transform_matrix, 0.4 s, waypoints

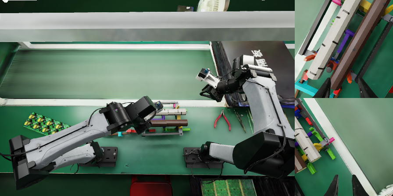R 279 -253 181, 21 44 -88, 84 -54 -7, 24. L 144 23 153, 16 -31 -93, -86 -52 2, 46. Camera 3 5 773, 38 2 -92, 1 -100 -2
right matrix: 0.505 0.837 0.208 0.279 0.719 -0.542 0.436 -0.253 0.478 -0.071 -0.876 0.181; gripper: 0.024
left matrix: 0.490 -0.856 0.165 0.144 -0.796 -0.517 -0.315 0.023 0.354 0.023 -0.935 0.153; gripper: 0.046

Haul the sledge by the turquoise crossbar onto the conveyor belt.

right matrix: 0.505 0.838 0.207 0.280 0.719 -0.542 0.436 -0.253 0.477 -0.071 -0.876 0.181
left matrix: 0.752 -0.579 0.315 0.152 -0.521 -0.815 -0.253 0.072 0.404 0.026 -0.915 0.147
